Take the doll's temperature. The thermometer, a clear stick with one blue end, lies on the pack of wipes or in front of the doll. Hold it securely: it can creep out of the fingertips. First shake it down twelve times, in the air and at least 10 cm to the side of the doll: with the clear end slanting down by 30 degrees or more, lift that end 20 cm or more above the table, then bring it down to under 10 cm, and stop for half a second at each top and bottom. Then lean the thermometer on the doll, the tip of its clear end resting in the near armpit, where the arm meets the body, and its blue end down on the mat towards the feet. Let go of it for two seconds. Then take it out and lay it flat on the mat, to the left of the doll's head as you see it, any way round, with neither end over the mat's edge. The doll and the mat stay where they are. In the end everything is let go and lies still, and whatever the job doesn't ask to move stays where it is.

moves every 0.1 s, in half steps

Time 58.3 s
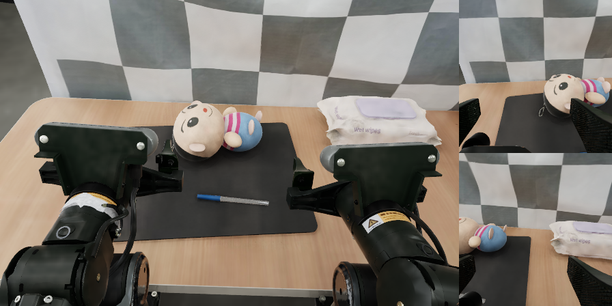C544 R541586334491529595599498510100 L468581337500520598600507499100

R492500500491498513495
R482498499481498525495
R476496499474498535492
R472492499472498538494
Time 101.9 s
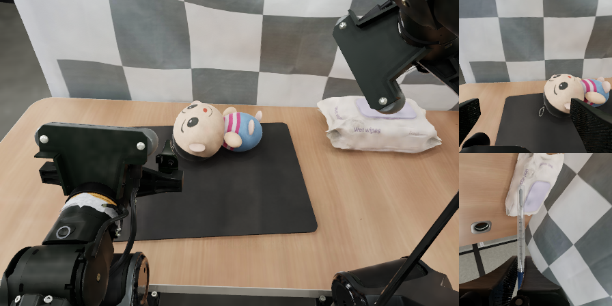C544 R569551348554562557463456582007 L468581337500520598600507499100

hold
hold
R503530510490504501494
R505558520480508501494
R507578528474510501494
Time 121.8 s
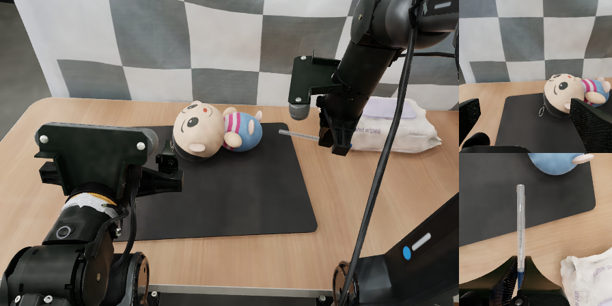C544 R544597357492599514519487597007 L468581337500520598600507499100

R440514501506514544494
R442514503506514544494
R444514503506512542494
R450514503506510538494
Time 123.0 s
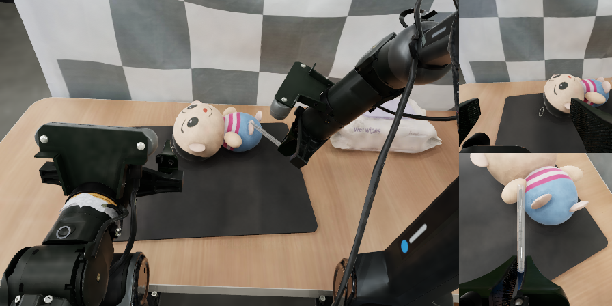C544 R528603358456587523538495592007 L468581337500520598600507499100

R486504497
R490502497
R492502496
R492502496
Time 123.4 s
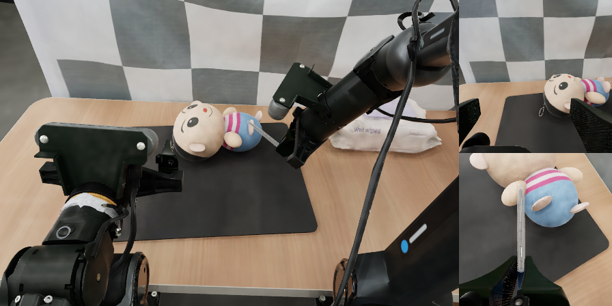C544 R527603358456587524539495592007 L468581337500520598600507499100

R492502496
R494502496
R496500498
hold
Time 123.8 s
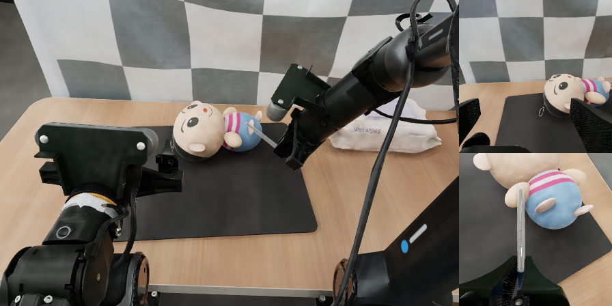C544 R526603357455586523538495592007 L468581337500520598600507499100

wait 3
R494512506502500502494
R489524511
R487528513
R489524511
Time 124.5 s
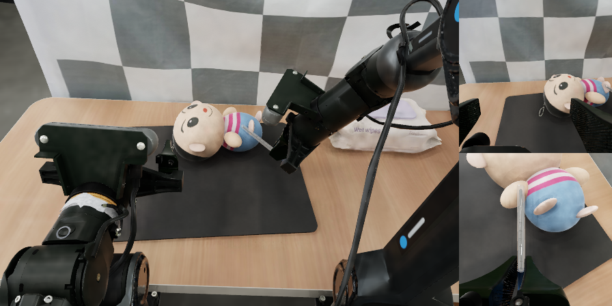C544 R525607359455586524538494592007 L468581337500520598600507499100

R494514506
R496512504
R496514504
R496516506
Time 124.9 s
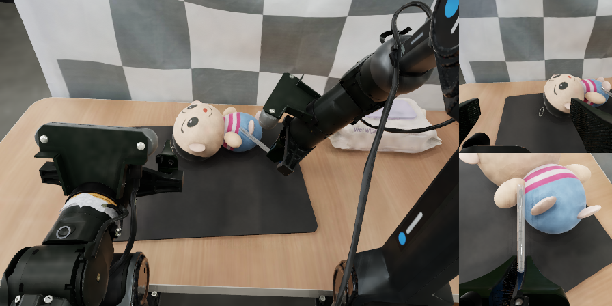C544 R524609360455586524538494592007 L468581337500520598600507499100

R498518506
R500518506
R500512502
R500506502
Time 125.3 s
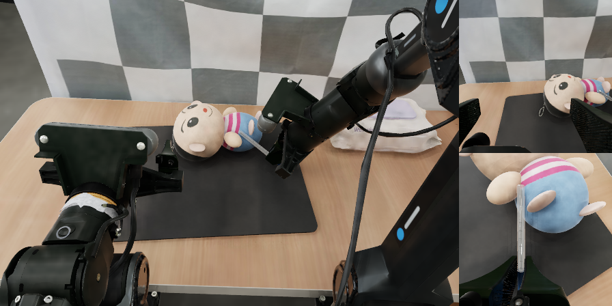C544 R524611361455586524538494592007 L468581337500520598600507499100

hold
hold
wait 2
R500500498500500502524
R500500498500500502524
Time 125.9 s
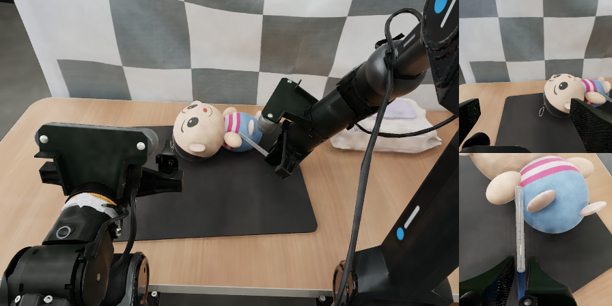C544 R524612361454586524538494592021 L468581337500520598600507499100

R500500498500500502516
hold
hold
hold
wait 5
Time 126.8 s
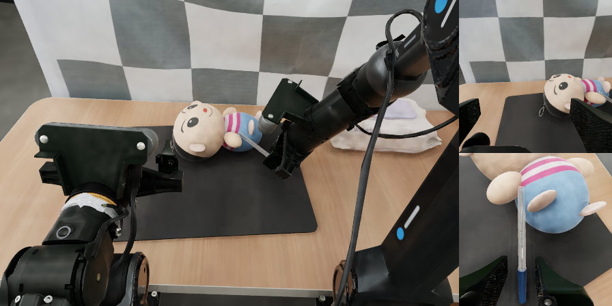C544 R524612361454585525538494592029 L468581337500520598600507499100

hold
hold
hold
hold
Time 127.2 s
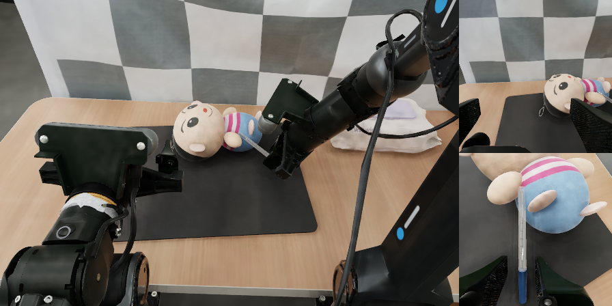C544 R524612361454585524538494592029 L468581337500520598600507499100

hold
hold
hold
hold
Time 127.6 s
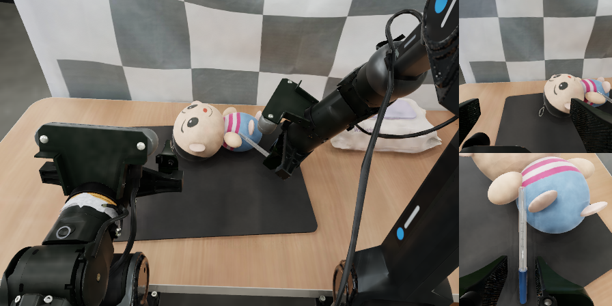C544 R524612361454585524538494592029 L468581337500520598600507499100

hold
hold
hold
hold
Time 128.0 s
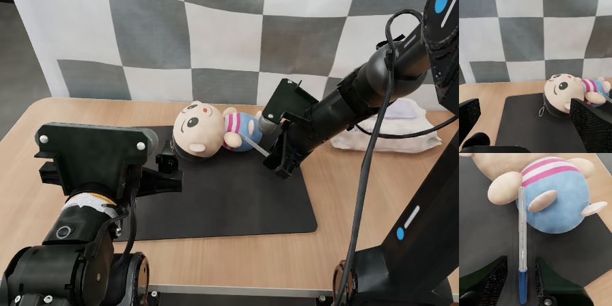C544 R524612361454585524538494592029 L468581337500520598600507499100

hold
hold
hold
hold
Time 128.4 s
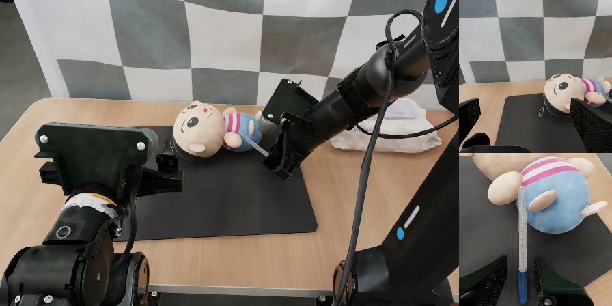C544 R524612361454585524538494592029 L468581337500520598600507499100

hold
hold
hold
hold
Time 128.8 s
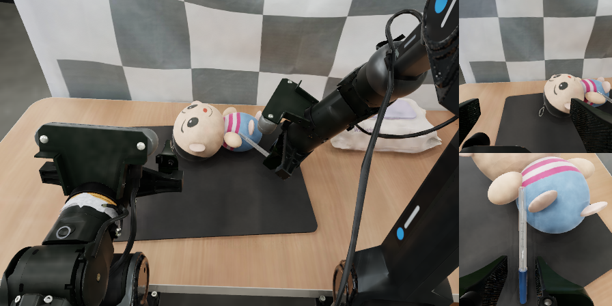C544 R524612361454585524538494592029 L468581337500520598600507499100

R500500502
R502500504500498498500
R502500504
R502500504
R502500504502500498470
R502498506502500498470
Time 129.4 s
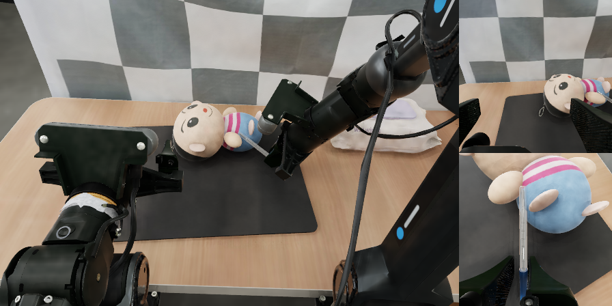C544 R524612361454585524538494593011 L468581337500520598600507499100

R502498504502500498485
R502498504502500498494
R500500504500500500494
R500500504500500500494
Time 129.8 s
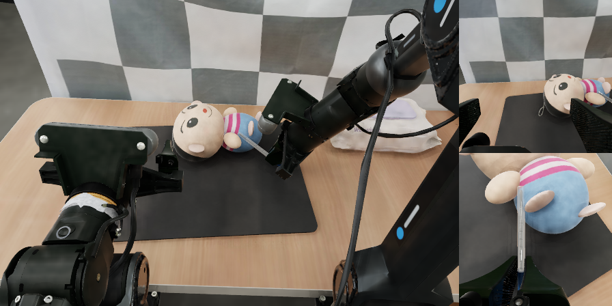C544 R524612361454586524537494593007 L468581337500520598600507499100

hold
hold
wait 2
R500484492
R499466484
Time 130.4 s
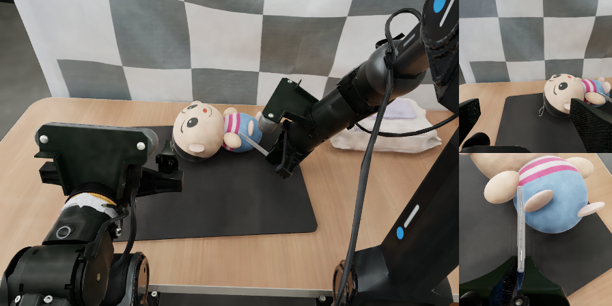C544 R524611361454586524537494593007 L468581337500520598600507499100

R493440474498506498494
R486422469496514498494
R472418471490528497494
R459422476484538497494
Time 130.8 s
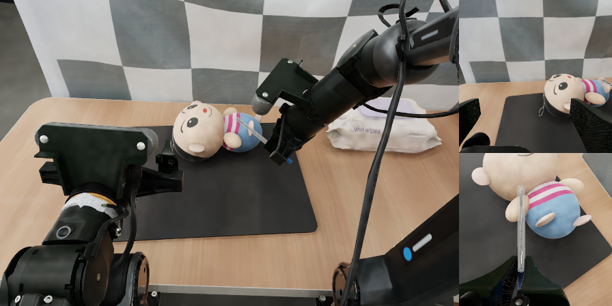C544 R521599357459588525546496589007 L468581337500520598600507499100

R443438489482544495494
R434450500482546495494
R454470502488534497494
R450478505488534497494
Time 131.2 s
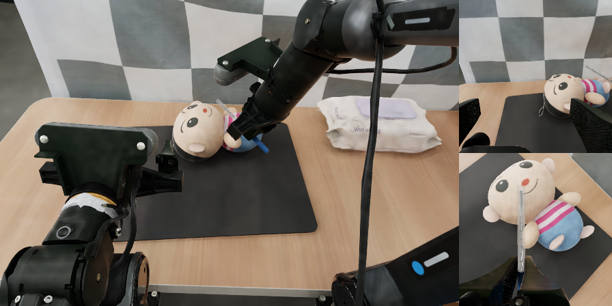C544 R511592356467591525564502577007 L468581337500520598600507499100

R440486505486536495494
R450490505488530495494
R448494505488532495494
R438494505486536493494
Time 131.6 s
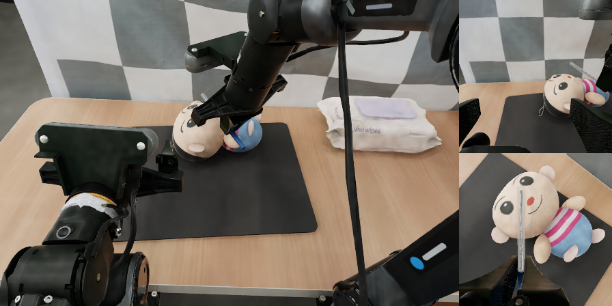C544 R502590357475594523577505564007 L468581337500520598600507499100

R450496503490528495494
R446496503490532495494
R438498501486536495494
R450498501490530497494
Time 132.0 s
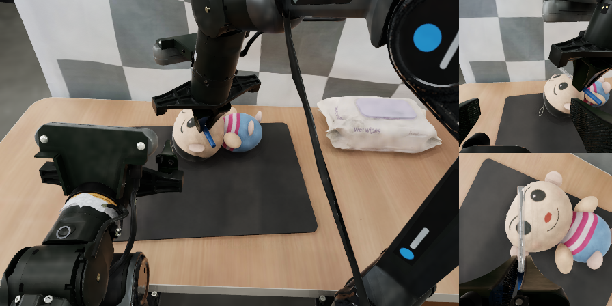C544 R491590357482596520588506548007 L468581337500520598600507499100

R446498499488532495494
R438500499486534493494
R452498501490528495494
R446500499490530497494
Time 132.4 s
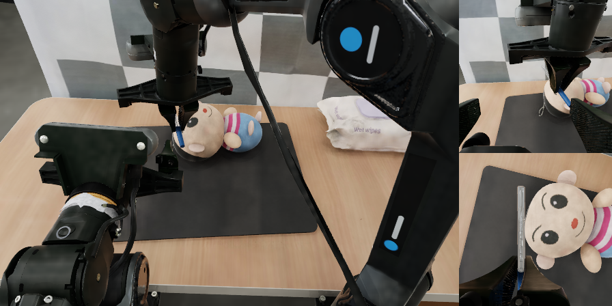C544 R481590357488598516595506532007 L468581337500520598600507499100

R438500499490534497494
R448500501492530498494
R442506497494532504494
R434510498497534510494
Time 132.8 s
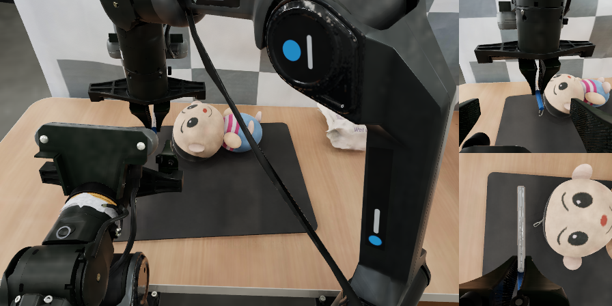C544 R471591358491599514599508514007 L468581337500520598600507499100

R448510501499530510494
R450526499497530510494
R446542499493534510494
R456536502494528508494
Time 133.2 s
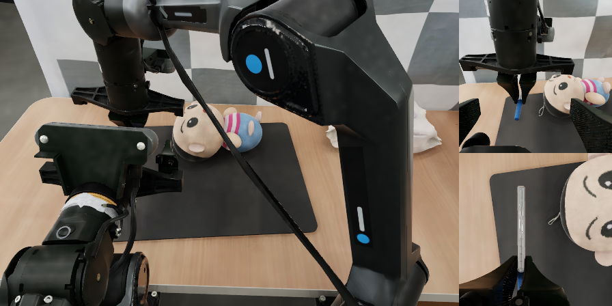C544 R463597357490599513599510495007 L468581337500520598600507499100

R468548502490520503494
R478556501490512497494
R484560499490510495494
R488548497492506494494
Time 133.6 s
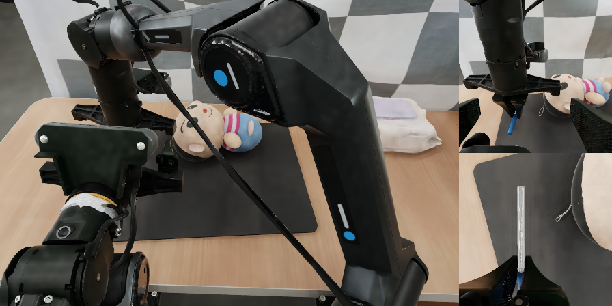C544 R460606357495600508599506487007 L468581337500520598600507499100

R492538496492504496494
R492530498494502496494
R494528496494500496494
R496524496494500496494
